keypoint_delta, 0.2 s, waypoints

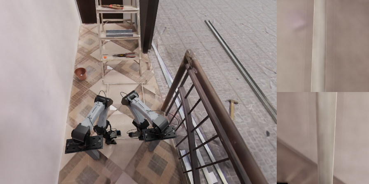R 112 1237 369, 2 100 -9, -7 9 99, 11. L -116 1253 344, 61 78 -14, 8 -24 -97, 55. Camera 1303, 5 82 57, 100 -7 0

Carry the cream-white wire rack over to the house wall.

R501488502497501506499499486 L500500501500499494500502502
